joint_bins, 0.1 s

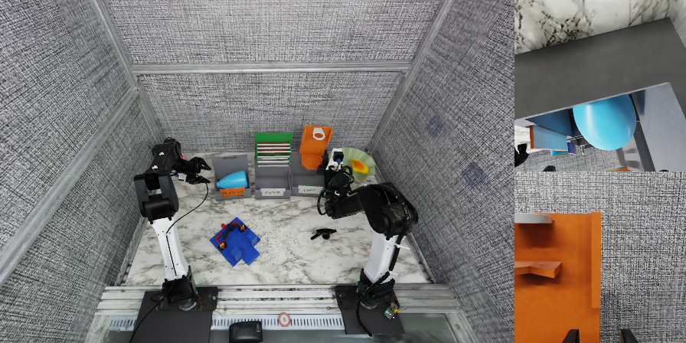R joints 13 111 43 82 18 -3, 486 -239 235, 96 -9 27, -9 -100 0, 25. L joints 12 129 112 -67 44 -76, 472 289 120, 21 -66 -72, 97 3 26, 60. Camera -156 56 856, 66 1 -75, -1 -100 -2

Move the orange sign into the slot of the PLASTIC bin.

128 128 128 128 128 128 68 128 128 128 128 128 128 163
